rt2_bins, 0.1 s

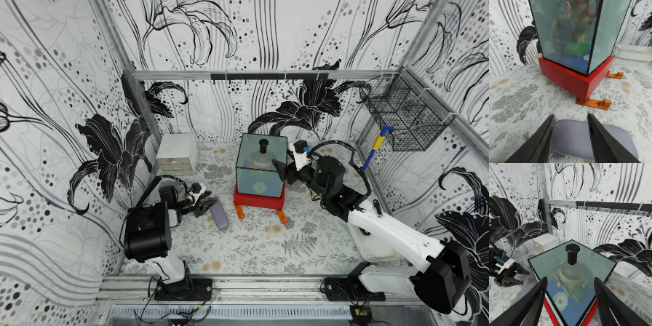R 346 -46 340, 78 61 -13, 61 -79 1, 70. L 328 232 100, 51 -82 -26, -85 -53 1, 44. Camera -137 80 901, 63 1 -77, 0 -100 -1

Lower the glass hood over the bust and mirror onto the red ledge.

1 128 128 128 128 128 128 67 128 128 128 128 128 128 134
